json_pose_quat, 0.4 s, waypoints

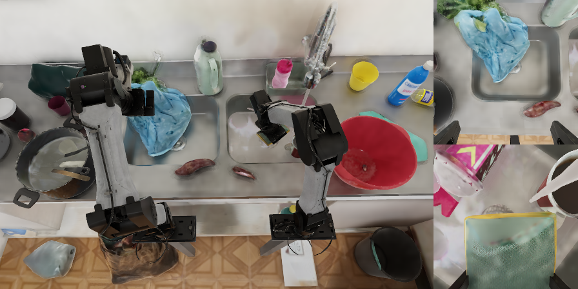R 370 -174 142, 26 -29 -92, -82 -58 -5, 65. L 280 278 457, 50 1 -87, 0 -100 -1, 95. Camera -152 44 1037, 47 1 -89, -2 -100 -2
{"right": {"position": [0.370, -0.174, 0.142], "rotation": [0.069, 0.867, -0.455, 0.188], "gripper": 0.065}, "left": {"position": [0.280, 0.278, 0.457], "rotation": [0.006, -0.966, 0.000, -0.257], "gripper": 0.095}}

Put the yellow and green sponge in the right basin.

{"right": {"position": [0.330, -0.136, 0.070], "rotation": [0.117, 0.769, -0.618, 0.112], "gripper": 0.058}}
